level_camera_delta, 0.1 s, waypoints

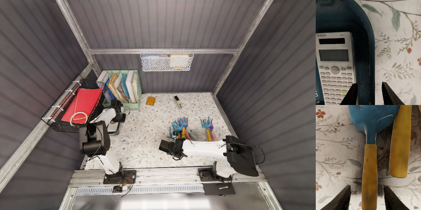R 109 769 210, 5 94 33, 99 -1 -10, 50. L -324 740 437, -15 95 27, 99 15 2, 39. Camera 796, -1 78 63, 100 1 0

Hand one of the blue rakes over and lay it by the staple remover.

R503514497497501501496 L503492495497500498501
